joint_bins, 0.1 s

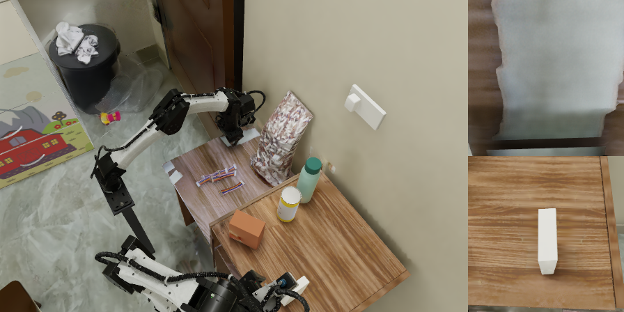R joints -60 74 91 -81 -39 -52, 220 -416 401, 71 3 -70, 4 -100 0, 94. L joints 0 155 128 -64 0 1, 503 254 21, -1 0 -100, -2 -100 0, 61. Camera 46 -520 1285, 28 46 -84, 85 -52 0

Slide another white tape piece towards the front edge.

128 128 128 128 128 128 255 128 128 131 126 128 128 147
